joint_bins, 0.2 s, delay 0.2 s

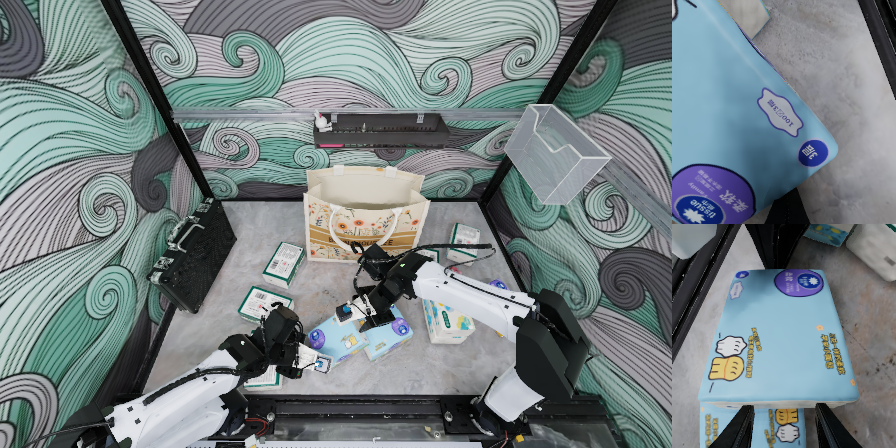R joints 44 100 72 -52 -28 -68, 197 -4 101, -20 45 -87, 91 41 1, 47. L joints -38 55 18 -23 20 65, 132 121 33, 15 -57 -81, -92 22 -33, 0. Camera -58 59 802, 65 0 -76, 0 -100 0

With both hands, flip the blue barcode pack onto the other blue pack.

126 127 130 124 127 126 124 128 123 138 114 128 128 1
